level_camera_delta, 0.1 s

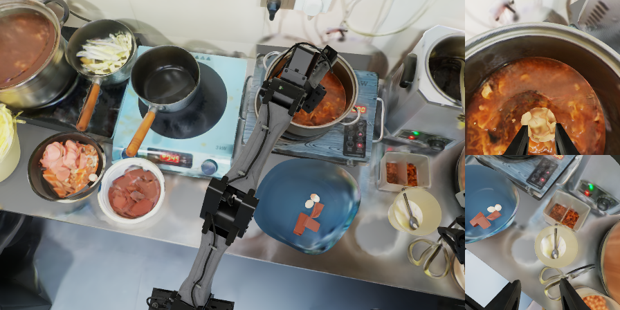R 449 765 105, -23 83 51, 91 0 41, 44. L 201 843 462, 48 76 45, 72 -4 -70, 28. Camera 1018, 0 95 32, 100 0 0

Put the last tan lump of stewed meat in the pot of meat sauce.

R500500500500500500501 L519524522506489499498
